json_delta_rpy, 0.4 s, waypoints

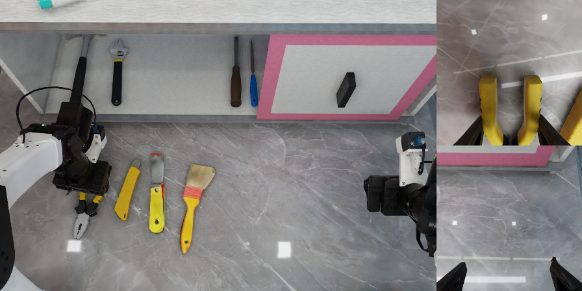R 262 -345 121, 57 0 -82, 0 -100 0, 92. L 293 280 18, 1 0 -100, -18 -98 -1, 57. Camera -1 -9 879, 42 1 -91, 0 -100 -1

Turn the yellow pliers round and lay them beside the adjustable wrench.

{"right": {"position": {"x": -0.1, "y": 0.1, "z": 0.3}}, "left": {"position": {"x": 16.3, "y": -0.1, "z": 36.3}, "rotation": {"roll": 0.5, "pitch": -0.6, "yaw": 0.0}, "grip": 0.41}}
